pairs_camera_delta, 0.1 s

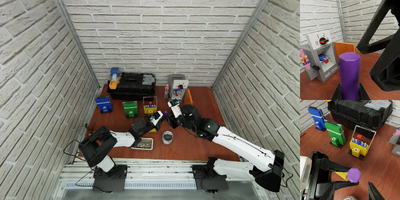R 110 89 715, -54 -16 83, 80 -41 44, 46. L 90 104 773, 82 -46 34, 57 72 -41, 20. Camera 885, 1 -62 -78

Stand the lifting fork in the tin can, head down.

R: position x=+0 y=-2 z=+2 rotation rx=+0.5 ry=-0.3 rz=+0.5 grip=+1 | L: position x=+0 y=+0 z=+0 grip=-20
